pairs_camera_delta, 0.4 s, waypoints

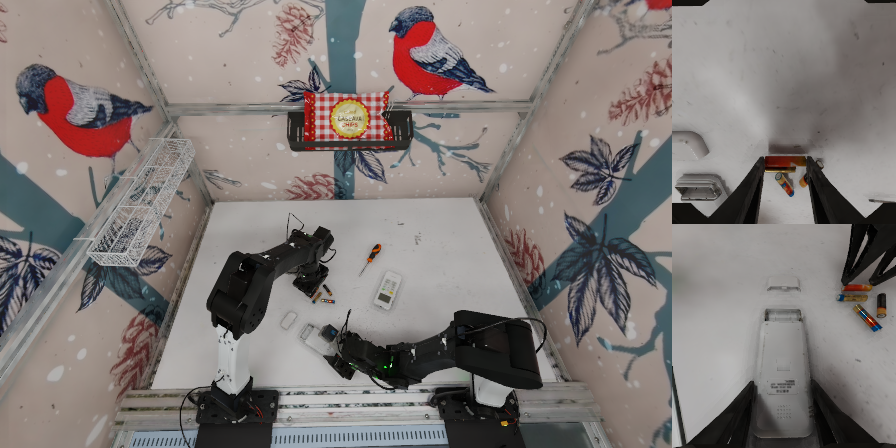R -11 358 824, -64 10 76, 53 -66 54, 56. L -75 212 931, 1 65 76, 53 -65 55, 42. Camera 875, 0 -64 -77

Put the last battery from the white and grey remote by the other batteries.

R: rotation rx=-0.1 ry=+0.0 rz=+0.1 grip=-16 | L: position x=+0 y=+1 z=+1 rotation rx=+0.0 ry=+0.2 rz=+0.3 grip=-8
